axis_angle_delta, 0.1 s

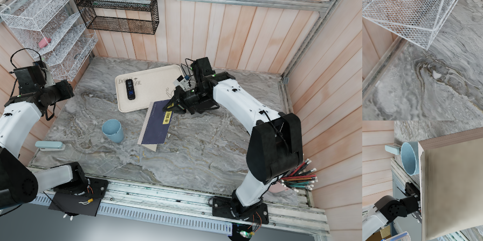R 275 4 212, -15 83 -54, 8 -54 -84, 6. L 322 445 196, 72 33 -61, 45 -89 5, 65. Camera -109 -102 760, 53 7 -85, 14 -99 0

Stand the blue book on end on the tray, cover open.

right position: 1.9 1.4 5.4; rotation: 0.33 -0.87 -0.36 11.1; gripper: 0.0
left rotation: -0.27 0.56 0.78 0.1; gripper: 6.5
